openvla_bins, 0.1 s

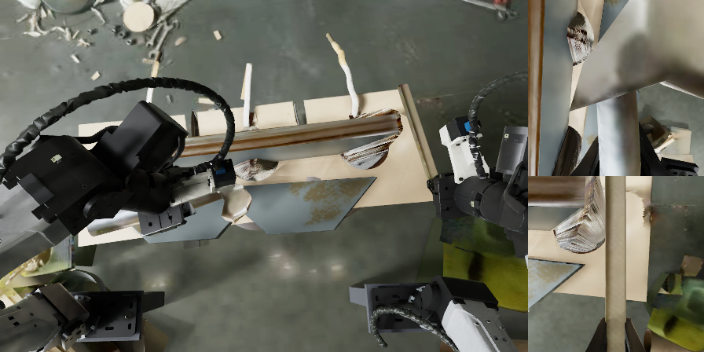R 296 14 634, -12 -15 98, 98 -16 9, 17. L -123 42 589, 29 20 94, 26 93 -27, 30. Camera 725, 1 -26 -97

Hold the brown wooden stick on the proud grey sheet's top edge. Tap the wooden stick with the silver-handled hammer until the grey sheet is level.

128 133 143 126 128 128 0 127 133 145 128 128 128 0
